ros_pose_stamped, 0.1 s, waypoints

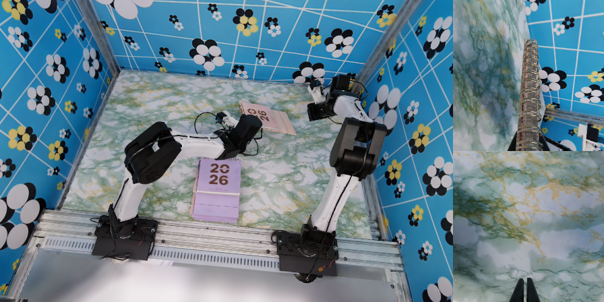R 513 -337 84, 48 18 -86, 35 -94 -1, 3. L 418 -87 130, 89 -23 -40, 35 -22 91, 14. Camera -160 -27 883, 50 2 -87, 9 -100 3
right_pose: {position: {x: 0.5125, y: -0.3373, z: 0.0844}, orientation: {x: -0.949, y: -0.172, z: -0.261, w: 0.050}}
right_gripper: {position: 0.0033}
left_pose: {position: {x: 0.4181, y: -0.0874, z: 0.1304}, orientation: {x: 0.693, y: 0.467, z: 0.363, w: 0.412}}
left_gripper: {position: 0.0136}

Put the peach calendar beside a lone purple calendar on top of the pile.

right_pose: {position: {x: 0.5112, y: -0.3310, z: 0.1017}, orientation: {x: -0.942, y: -0.183, z: -0.275, w: 0.055}}
left_pose: {position: {x: 0.4007, y: -0.0817, z: 0.1820}, orientation: {x: 0.701, y: 0.408, z: 0.317, w: 0.492}}
left_gripper: {position: 0.0000}
